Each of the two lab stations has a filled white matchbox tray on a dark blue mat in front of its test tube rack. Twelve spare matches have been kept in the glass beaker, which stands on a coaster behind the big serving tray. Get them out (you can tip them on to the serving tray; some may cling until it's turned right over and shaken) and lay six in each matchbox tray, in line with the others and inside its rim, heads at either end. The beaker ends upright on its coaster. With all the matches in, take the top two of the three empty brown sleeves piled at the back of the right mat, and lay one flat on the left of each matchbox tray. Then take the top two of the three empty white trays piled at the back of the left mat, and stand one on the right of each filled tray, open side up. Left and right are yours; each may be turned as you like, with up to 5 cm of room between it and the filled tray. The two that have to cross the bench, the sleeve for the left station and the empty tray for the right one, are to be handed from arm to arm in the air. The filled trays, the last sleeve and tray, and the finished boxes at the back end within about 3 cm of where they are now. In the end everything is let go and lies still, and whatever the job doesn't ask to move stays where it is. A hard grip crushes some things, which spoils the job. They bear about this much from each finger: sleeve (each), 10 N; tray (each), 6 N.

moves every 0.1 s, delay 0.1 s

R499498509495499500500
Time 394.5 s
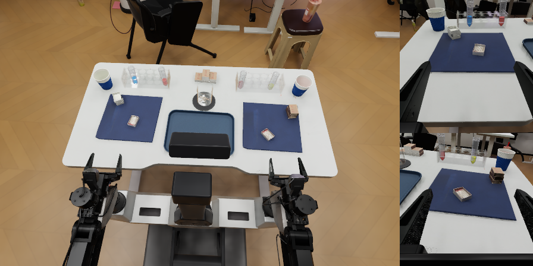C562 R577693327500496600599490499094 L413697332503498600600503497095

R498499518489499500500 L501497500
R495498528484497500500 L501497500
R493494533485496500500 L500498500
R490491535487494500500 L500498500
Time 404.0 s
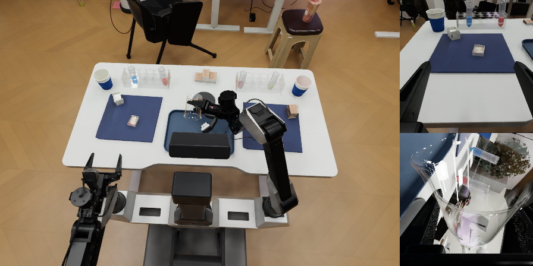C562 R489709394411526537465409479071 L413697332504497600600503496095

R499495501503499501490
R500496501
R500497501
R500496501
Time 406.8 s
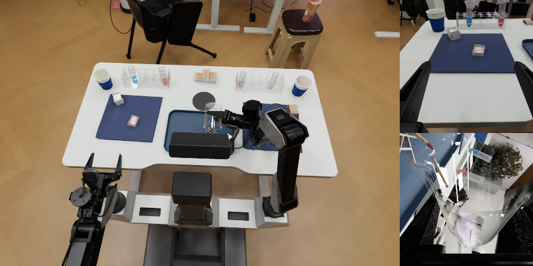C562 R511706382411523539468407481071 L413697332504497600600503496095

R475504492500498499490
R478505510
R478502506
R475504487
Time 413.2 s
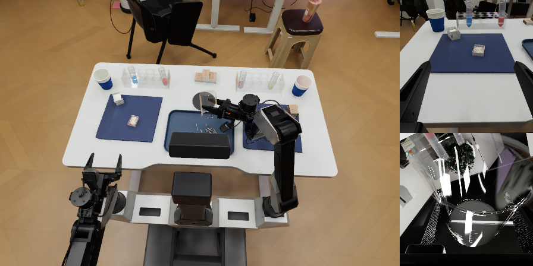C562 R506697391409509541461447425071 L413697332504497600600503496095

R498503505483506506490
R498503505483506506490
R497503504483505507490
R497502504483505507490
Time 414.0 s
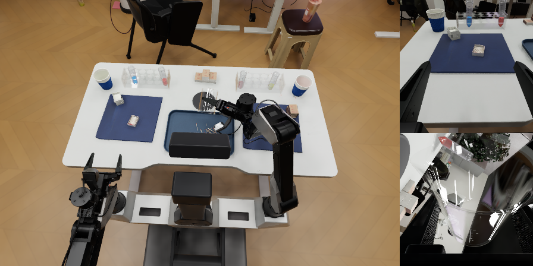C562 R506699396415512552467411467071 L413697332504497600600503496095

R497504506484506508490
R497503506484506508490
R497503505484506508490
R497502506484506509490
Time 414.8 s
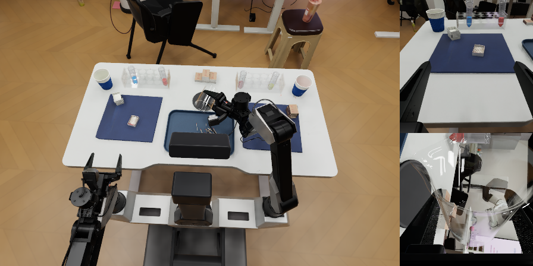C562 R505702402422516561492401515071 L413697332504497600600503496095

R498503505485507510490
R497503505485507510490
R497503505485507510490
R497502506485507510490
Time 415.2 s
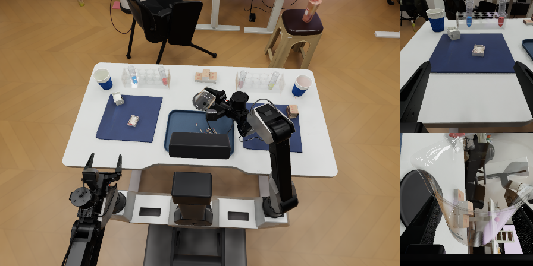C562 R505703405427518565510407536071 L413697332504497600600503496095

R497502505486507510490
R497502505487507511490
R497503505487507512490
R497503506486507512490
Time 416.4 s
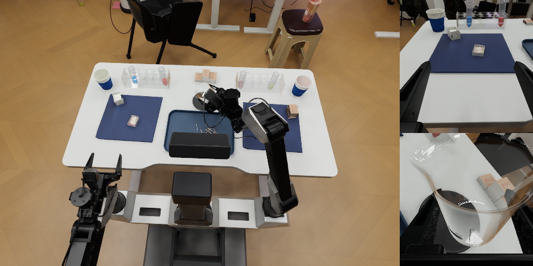C562 R504707413439523576565459564071 L413697332504497600600503496095

R497502504489508513490
R497502504488508513490
R497502504488508513490
R497501505489508513490
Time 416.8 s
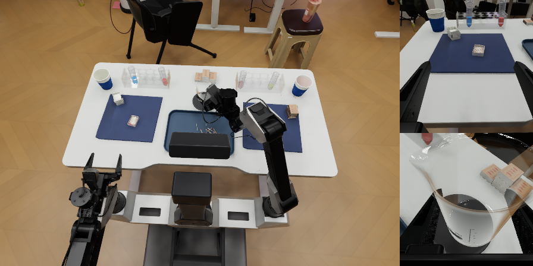C562 R504708415445524580578483560071 L413697332504497600600503496095

R497502504490507511490
R497502504492506509490
R498500502496503505490
R497499500
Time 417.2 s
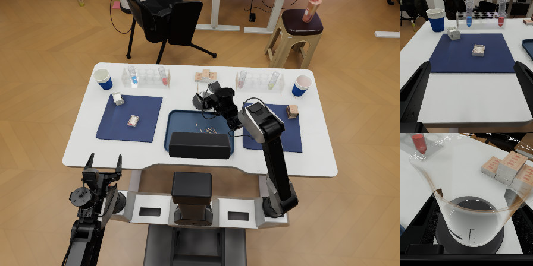C562 R504709417448526581584499554071 L413697332504497600600503496095

R498499499
R498499499
R499500499
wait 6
R499506500
R498513502
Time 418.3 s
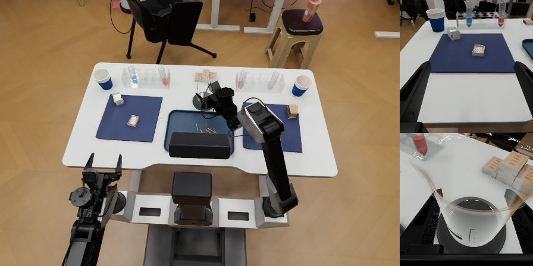C562 R503709417448525581584500554071 L413697332504497600600503496095

R498517502
R499519502
R500514501
R500510500
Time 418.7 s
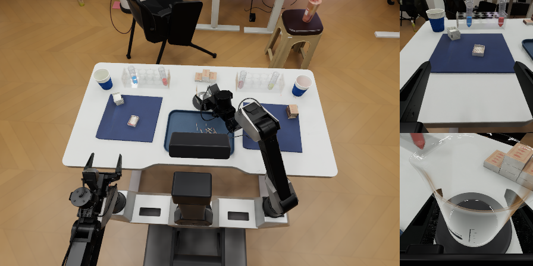C562 R503715417448526581584500554071 L413697332504497600600503496095

R500505500500500500514
R500503500499500500505
R500502500499500500521
R501503500499500499515
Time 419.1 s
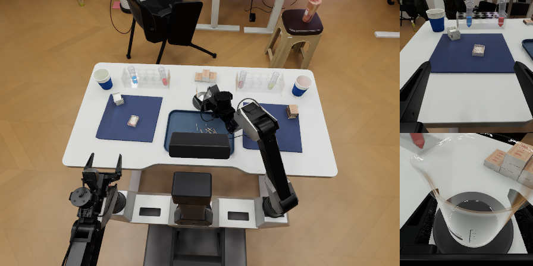C562 R503715418448525582584500554083 L413697332504497600600503496095

R501503499499500499510
R502502498
R507499492
R511496485
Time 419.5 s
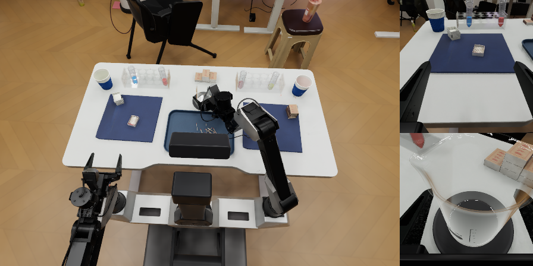C562 R503716417448526581584500554093 L413697332504497600600503496095

R516490478
R519486474
R517489470499500499500
R513491469497500498500
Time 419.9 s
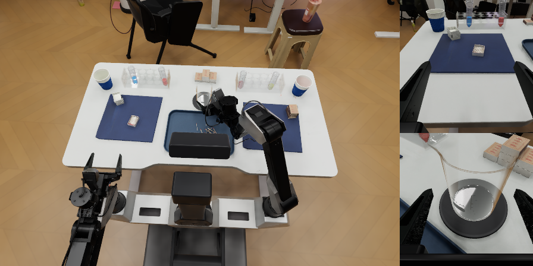C562 R509712407448527581584500554093 L413697332504497600600503496095

R507496470491501494500
R502498471486501491500
R497497471484501490500
R495495473485501491500
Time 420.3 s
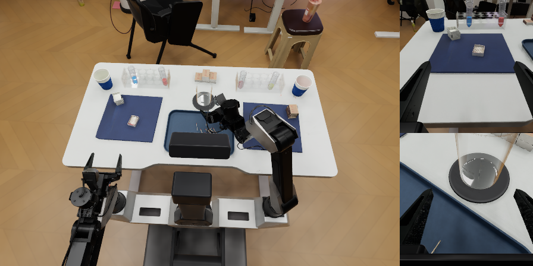C562 R511713395454547575585501552093 L413697332504497600600503496095

R493496472485500491460
R494498472485501490460
R494497472485501490460
R494497472485501490460
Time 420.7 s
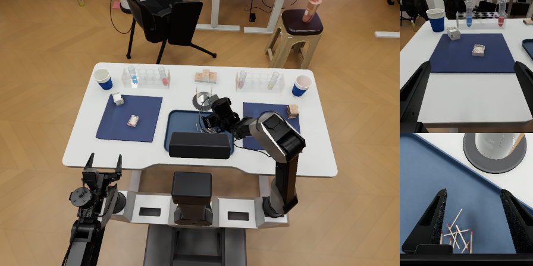C562 R509714384462568563586501550049 L413697332504497600600503496095

R494498473484501490466
R494498473484500490481
R493499473485500490494
R494502474485501490500
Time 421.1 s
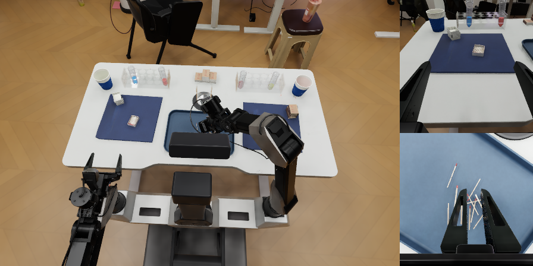C562 R506713372475586544588501548015 L413697332504497600600503496095

R495502484490500494500
R496501487492500495500
R498502486491501494500
R497502486491500494500
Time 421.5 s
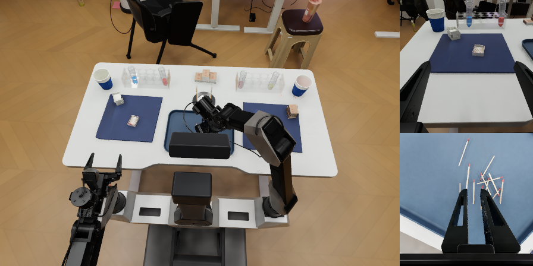C562 R505713367481592534588501547015 L413697332504497600600503496095

R497502488493500495500
R498502493496500497500
R498502494496500498500
R499502493495500498500
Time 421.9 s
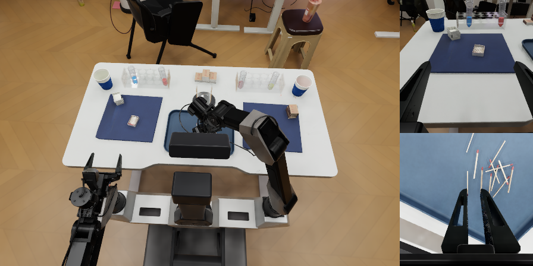C562 R504713363485595527588501547015 L413697332504497600600503496095

R499502491495500497500
R499502491495500497500
R499502492496500497500
R499501496497500498500
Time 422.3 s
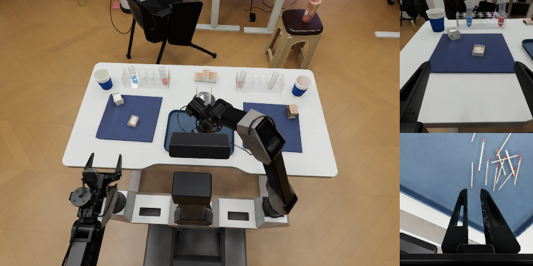C562 R504714360488597522589501546015 L413697332504497600600503496095

R499501498
hold
hold
hold
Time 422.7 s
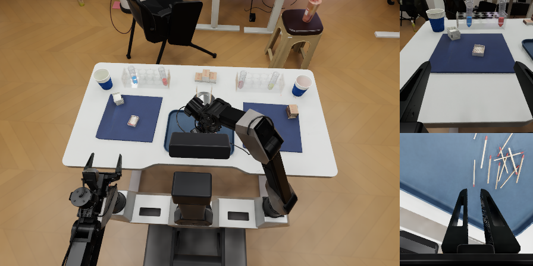C562 R504714360488597520588501547015 L413697332504497600600503496095

hold
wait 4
R501507504
R502515507
R502520509
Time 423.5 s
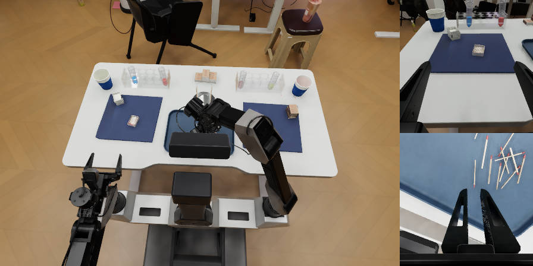C562 R503717361488597520588501547015 L413697332504497600600503496095

R504520509
R503513506
R501510502
R499510499
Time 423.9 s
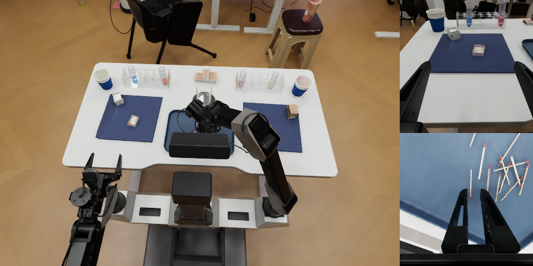C562 R504721363489597520588501547015 L413697332504497600600503496095

R499508499
R500508499
R499508499
R499509498
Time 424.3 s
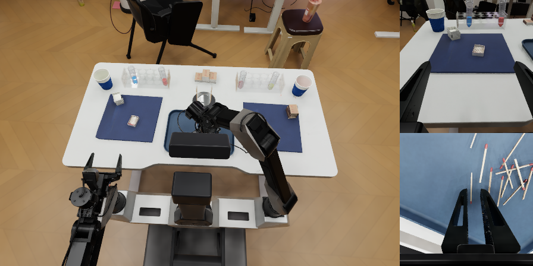C562 R504724363488597520588501547015 L413697332504497600600503496095

R499506499
R500506500
R500507500
R501507500
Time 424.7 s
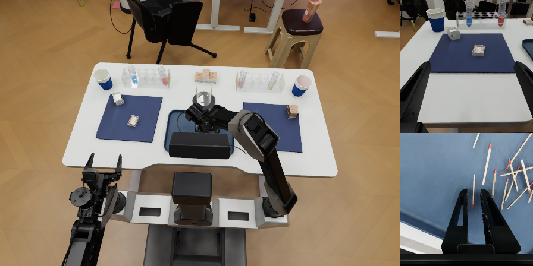C562 R503727362488597520588501547015 L413697332504497600600503496095

R501504500
R500504500
R501504500
R501504500
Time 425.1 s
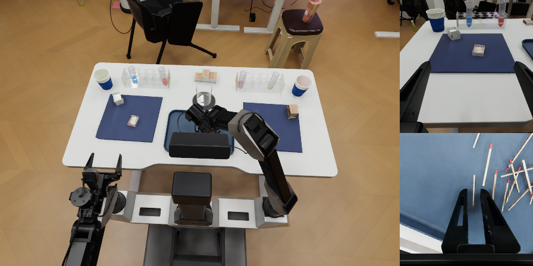C562 R503727362488597520588501547015 L413697332504497600600503496095

R501504500
R501504500
R501504500
R501504500
R501503500500500499485 L501504503495500500500
R501502500500500499485 L501509506489500500500
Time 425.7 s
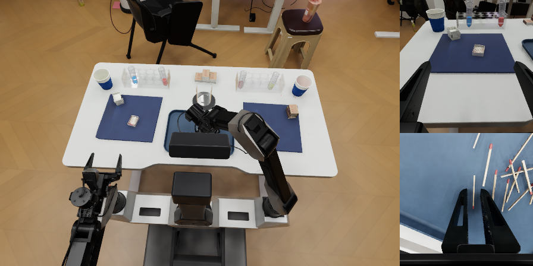C562 R503727363488597521588501547003 L414698333504502600600503496095

R500502499500500499495 L501510510483500499500
L502509511481501498500
R501496498 L504504514480502497460
R501490497 L507499516480503496460
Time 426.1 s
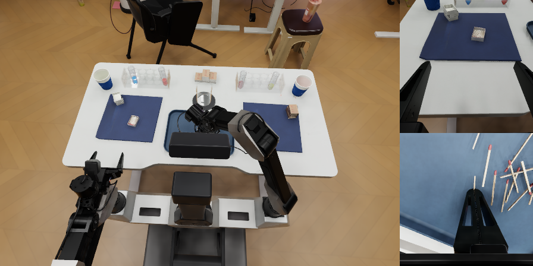C562 R503727362489597521589500547001 L414701336505523597600500495082

R501481498499499500500 L510493520479503495460
R500473501 L513489523480503495460
R505467503501498502500 L518485526482504496464
R511463502502497502500 L518485528484503497479
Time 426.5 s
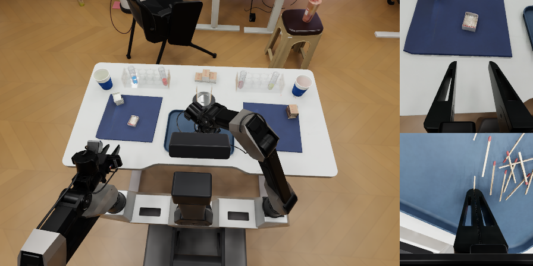C562 R504721361490598518587500549001 L419697344510547587599492493021

R523469502502498502500 L521485528486503497493
R531478502 L521486528487502497500
R538489502501499500500 L523486527489502498500
R539494502 L524487527490502499500
